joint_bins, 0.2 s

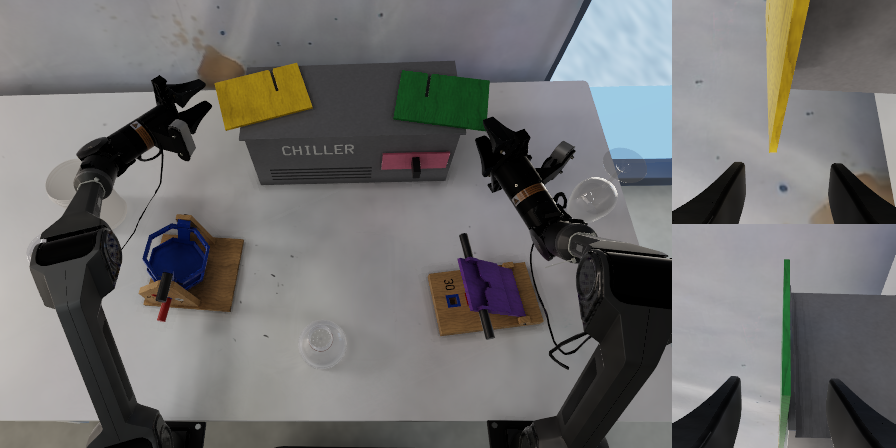R joints -5 120 -56 -33 -64 108, 522 -263 168, 93 36 1, 0 1 -100, 46. L joints 16 143 -111 79 -58 24, 630 281 162, 75 -65 -13, -13 4 -99, 46. Camera 6 -18 852, 44 4 -90, 1 -100 -4

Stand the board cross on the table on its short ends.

128 128 128 128 128 128 116 127 128 129 128 122 135 117
